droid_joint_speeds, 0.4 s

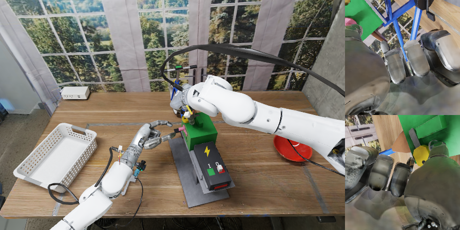R joints 23 -36 -81 -115 -42 -15 64, 586 6 280, 27 -40 -88, -84 -55 -1, 40, tips -40 -141 239, -38 -191 240, -11 -149 138, 9 -149 135, 27 -154 126. L joints 57 42 27 -106 -18 -5 14, 573 69 213, 28 -95 -15, 93 30 -19, 41, tips -55 143 234, -55 193 234, -27 152 133, -6 155 129, 17 164 122. Camera 30 38 850, 70 4 -71, 5 -100 0

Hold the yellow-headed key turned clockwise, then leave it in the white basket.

[0.10, -0.06, 0.07, -0.10, 0.07, 0.11, 0.04, 0.14, -0.011, 0.024, 0.002, -0.010, -0.031, 0.002, 0.000, 0.000, 0.000, 0.000, 0.000, 0.000, 0.000, 0.000, 0.000, 0.00, 0.00, 0.00, 0.00, 0.00, 0.00, 0.00, 0.57, 0.000, 0.000, 0.000, 0.000, 0.000, 0.000, 0.000, 0.000, 0.000, 0.000, 0.000, 0.000, 0.000, 0.000, 0.000]
